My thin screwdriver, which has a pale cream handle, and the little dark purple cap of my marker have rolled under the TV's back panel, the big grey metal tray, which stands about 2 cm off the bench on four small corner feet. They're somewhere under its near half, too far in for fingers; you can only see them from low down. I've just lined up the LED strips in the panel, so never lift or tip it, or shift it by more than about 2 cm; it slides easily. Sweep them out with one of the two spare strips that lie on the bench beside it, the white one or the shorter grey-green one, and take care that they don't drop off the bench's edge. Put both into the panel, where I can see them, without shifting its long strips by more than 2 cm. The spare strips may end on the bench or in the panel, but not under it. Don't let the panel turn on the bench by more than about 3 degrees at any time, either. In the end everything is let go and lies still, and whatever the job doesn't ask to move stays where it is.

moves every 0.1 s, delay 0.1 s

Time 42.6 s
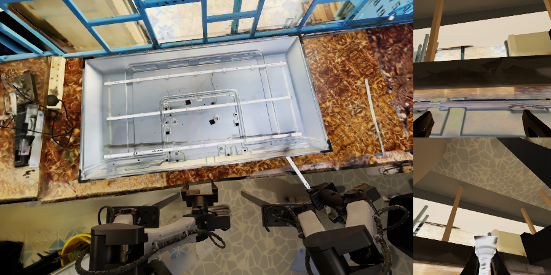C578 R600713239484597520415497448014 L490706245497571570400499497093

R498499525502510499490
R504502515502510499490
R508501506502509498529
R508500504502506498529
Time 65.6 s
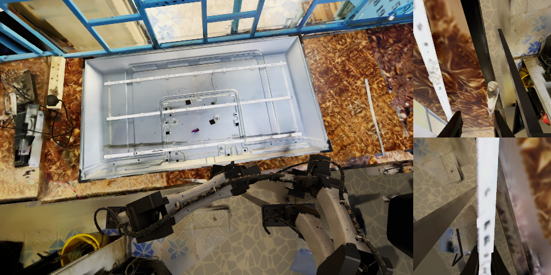C578 R577714244480598504524501597014 L503701248475597507488504401034

L493507496498499499500
L486514492496498497500
L484517490496497496500
L491511493497497492500
L504504499499498488500
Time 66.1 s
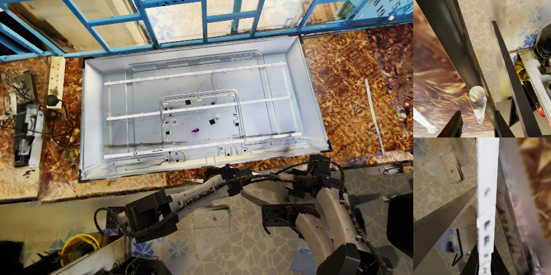C578 R577714244480598504524501597014 L494709243469595501488498401034

L509502503501498488500
L510503506501498490500
L508504506501499492500
L508502506501499493500
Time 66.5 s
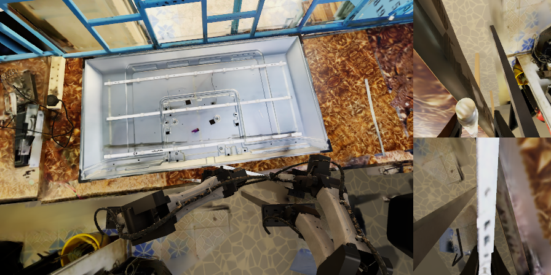C578 R577714244480598504524501597014 L494712243473596501489498401034

L507501506501499494500
L507501506501499494466
L507501506501499494466
L506501503499499495486
